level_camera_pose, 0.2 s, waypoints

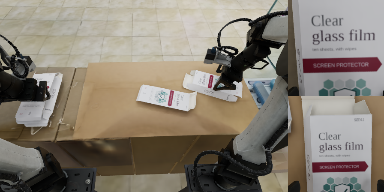R 300 498 439, -34 93 14, 36 -1 93, 93. L -375 484 336, 0 94 33, 100 -1 3, 93. Camera 550, 1 82 58, 100 -2 0
R575625360466593514536499593093 L406621334500594533600499503093

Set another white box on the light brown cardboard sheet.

R575626360466593515536498593094 L406621334499594533600500504094
